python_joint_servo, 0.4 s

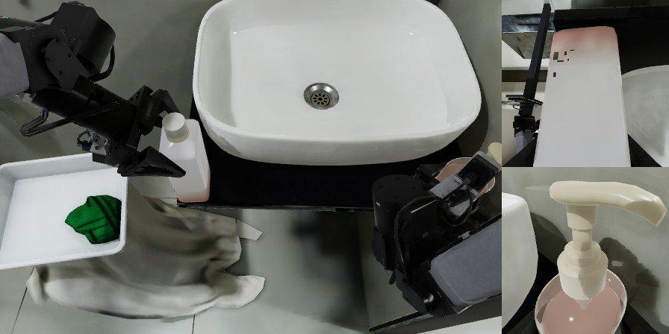R joints 30 110 22 57 75 31, 318 -312 58, 66 -73 -15, -74 -67 0, 65. L joints -12 105 77 -53 45 -103, 332 122 115, -4 -70 -71, 100 -5 -1, 69. Camera 57 0 554, 49 3 -87, 3 -100 -2
right.servo_j([0.518, 1.922, 0.384, 0.997, 1.308, 0.543])
right.gripper.move(0.065)
left.servo_j([-0.211, 1.829, 1.341, -0.917, 0.785, -1.797])
left.gripper.move(0.069)

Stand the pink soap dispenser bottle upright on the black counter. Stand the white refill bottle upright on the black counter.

right.servo_j([0.518, 1.922, 0.384, 0.997, 1.303, 0.541])
right.gripper.move(0.057)
left.servo_j([-0.211, 1.829, 1.341, -0.917, 0.785, -1.795])
left.gripper.move(0.062)
